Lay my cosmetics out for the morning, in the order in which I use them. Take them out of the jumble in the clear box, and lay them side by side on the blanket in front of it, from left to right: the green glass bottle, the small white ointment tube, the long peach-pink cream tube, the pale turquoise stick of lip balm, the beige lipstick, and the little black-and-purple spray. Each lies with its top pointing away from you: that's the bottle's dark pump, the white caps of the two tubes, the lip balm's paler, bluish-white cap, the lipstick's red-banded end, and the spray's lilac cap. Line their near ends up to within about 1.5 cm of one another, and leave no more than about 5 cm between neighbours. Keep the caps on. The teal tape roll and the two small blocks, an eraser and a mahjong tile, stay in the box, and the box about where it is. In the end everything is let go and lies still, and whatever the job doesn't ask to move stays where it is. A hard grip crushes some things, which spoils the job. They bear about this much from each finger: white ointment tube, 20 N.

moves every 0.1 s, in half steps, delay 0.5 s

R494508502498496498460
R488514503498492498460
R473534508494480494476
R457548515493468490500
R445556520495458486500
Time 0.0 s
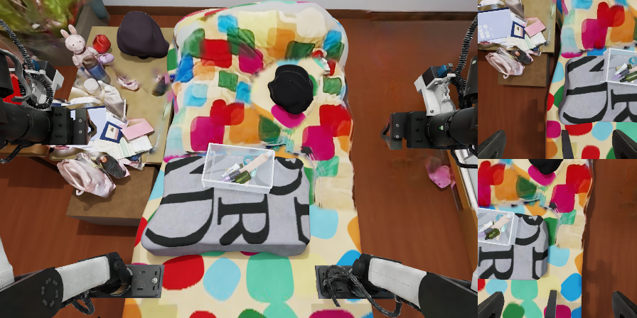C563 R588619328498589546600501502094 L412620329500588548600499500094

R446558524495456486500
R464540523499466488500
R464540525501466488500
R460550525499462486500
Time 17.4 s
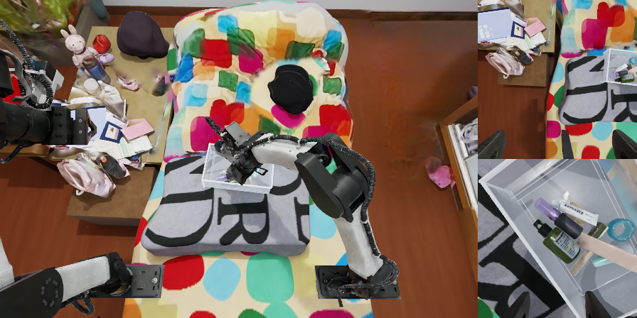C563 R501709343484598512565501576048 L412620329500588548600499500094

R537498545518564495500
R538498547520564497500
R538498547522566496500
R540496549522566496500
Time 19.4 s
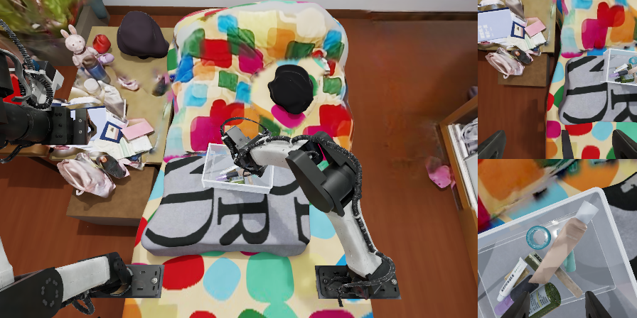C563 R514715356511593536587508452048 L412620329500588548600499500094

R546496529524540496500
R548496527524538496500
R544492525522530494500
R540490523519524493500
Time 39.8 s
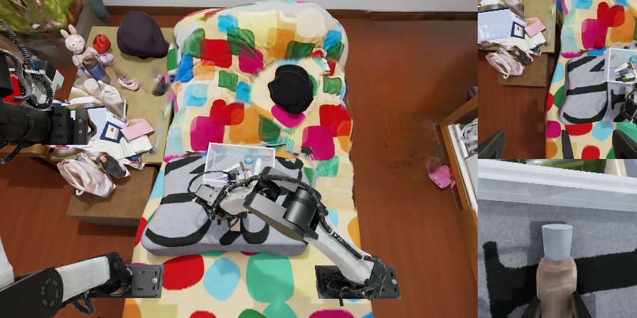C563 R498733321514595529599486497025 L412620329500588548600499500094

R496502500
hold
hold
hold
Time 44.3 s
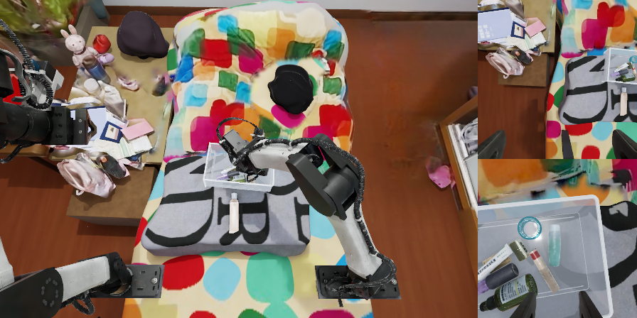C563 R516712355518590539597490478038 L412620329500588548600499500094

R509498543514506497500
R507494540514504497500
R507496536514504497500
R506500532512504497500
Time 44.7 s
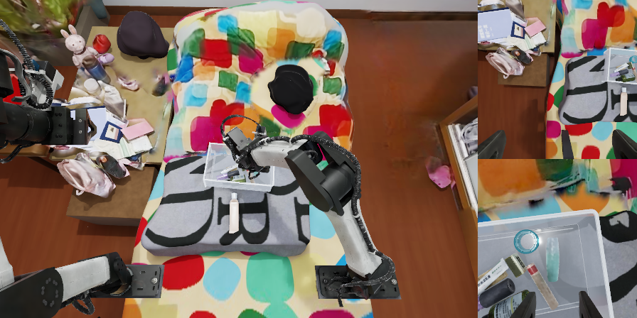C563 R518715359519589541597490477038 L412620329500588548600499500094

R506504530512504497500
R508502527510504497500
R506496528512504497500
R506490528512504497500
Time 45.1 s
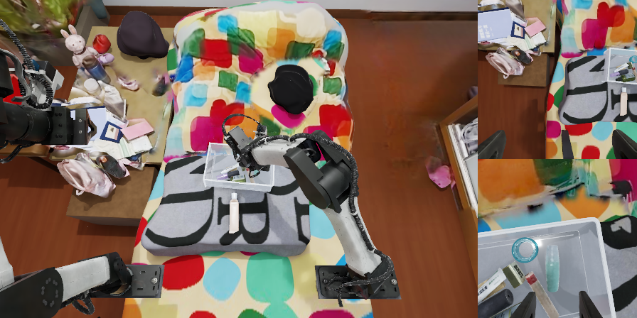C563 R519716361519589542597490476038 L412620329500588548600499500094

R506490526510504497500
R506490526510504497500
R506490524510504497500
R506490526510504497500
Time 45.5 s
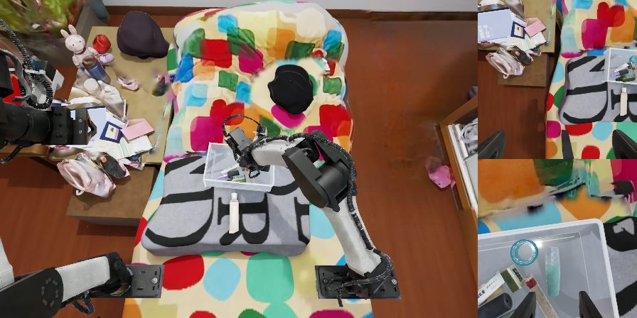C563 R519718362519588542597490476038 L412620329500588548600499500094

R508490523510504497500
R506490524510504497500
R506490524510504497500
R508490523510504497500
R506490524510504497500
R506490524510504497500
R508490523510504497500
R508490523510504497500
R508490523510504497500
R508490523510504497500
R508490523510504497500
R506492522508504497500
R503492518508502497500
R503492518508502497500
R503492516506502498500
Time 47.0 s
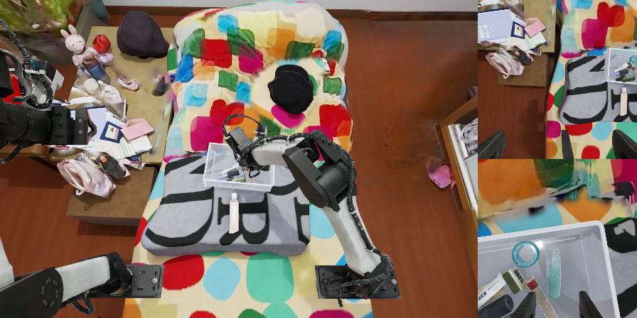C563 R519718362519588543597491476037 L412620329500588548600499500094

R503494516506502498500
R503494516506502498500
R503494516506502498500
R503502516506502498500
R501510516506502498500
R501530514506502498500
R501546512506502498500
R501554512
R501552514
R497530516506500500500
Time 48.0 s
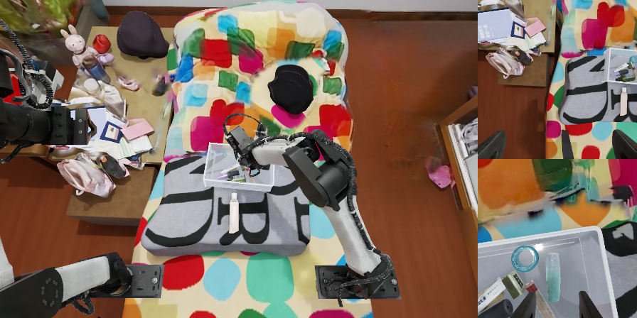C563 R519717363520587544596491475037 L412620329500588548600499501094

R495522518508500501500
R496516520508502501500
R497516518508502501500
R501518514506502500500
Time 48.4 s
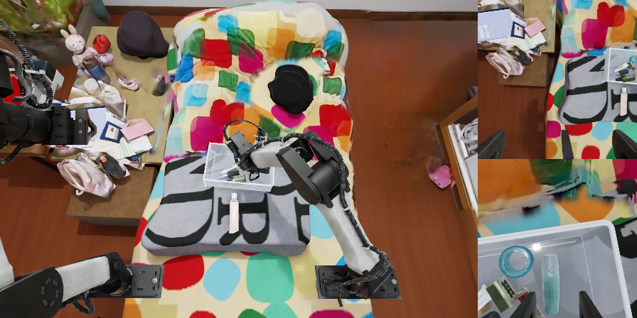C563 R520726363521587543596489475037 L412620329500588548600499501094

R503516512
R503514512
R503514512
R501514512
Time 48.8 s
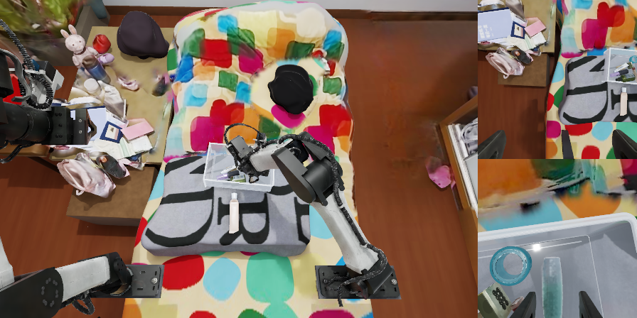C563 R520731363521587544596489476037 L412620329500588548600499501094

R501510514
R501506514
R501502512
R503500512
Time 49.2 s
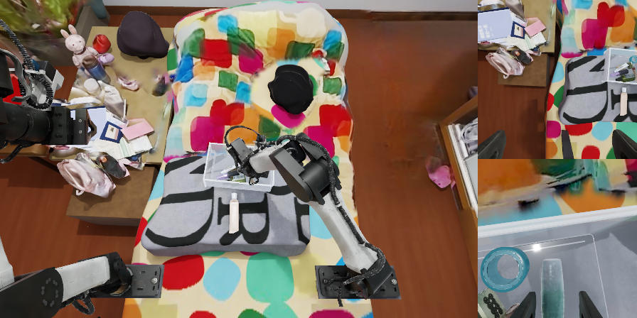C563 R520734363521587544596489475037 L412620329500588548600499501094

R503500512
R503502510
R503502510
R503502510
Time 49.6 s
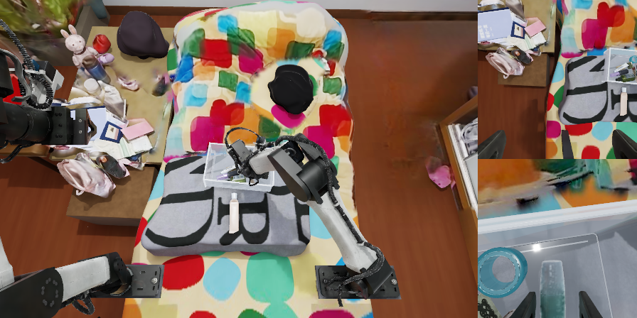C563 R520737363521587544596489475037 L412620329500588548600499501094

R503500510
R503500510
R503498510
R503498510
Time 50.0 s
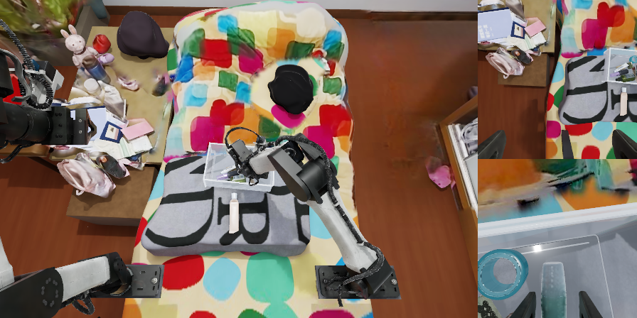C563 R520737364521587545596490475037 L412620329500588548600499501094

R503498510
R503500510
R503498510
R503498510
R503498510
R503498510
R503498510
R503500508
R502500506
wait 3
R500500500500500500495
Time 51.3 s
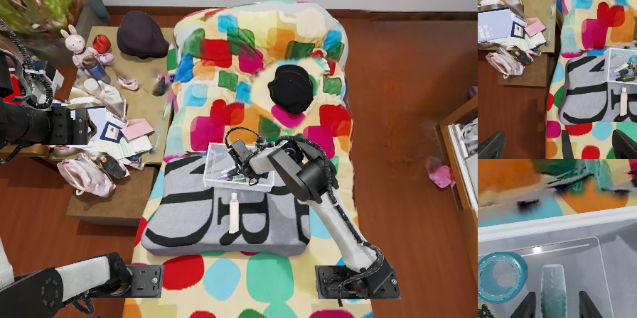C563 R520737364521587546596490475037 L412620329500588548600499501094

R500500500500500500495
R500500500500500500493
R500500500500500500493
R500500500500500500493
R500500500500500500493
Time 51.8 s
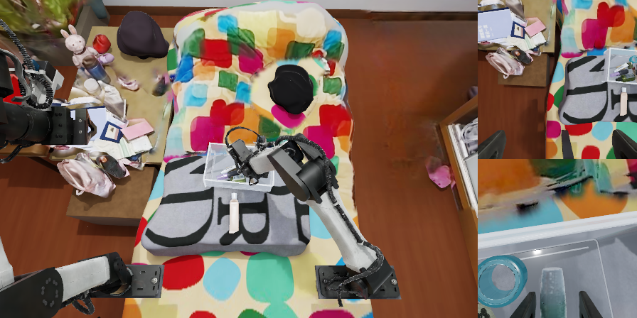C563 R520737365521586546596490474036 L412620329500588548600499501094

R500500500500500500493
R500500500500500500493
R500500500500500500495
R500500500500500500495
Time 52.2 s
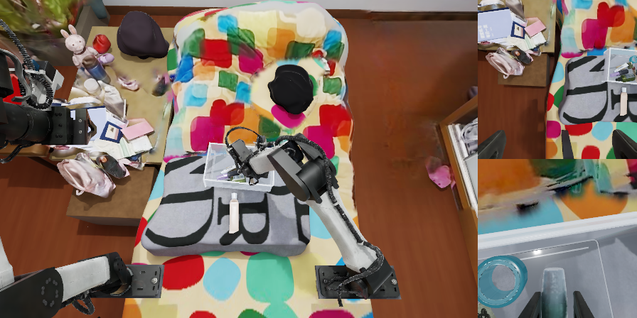C563 R520737365521586546596490474027 L412620329500588548600499501094

R500494500500500500506
R500486500
R500468498
R500450498
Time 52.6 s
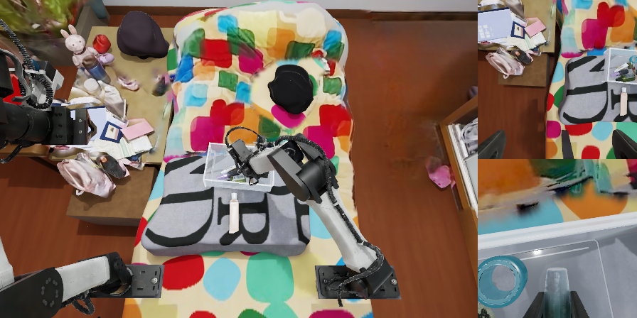C563 R520737365521586546596490474022 L412620329500588548600499501094

R500420498
R500390500
R500370500
R502368498
R507396489
R513426483494500496500
R514454479494500494500
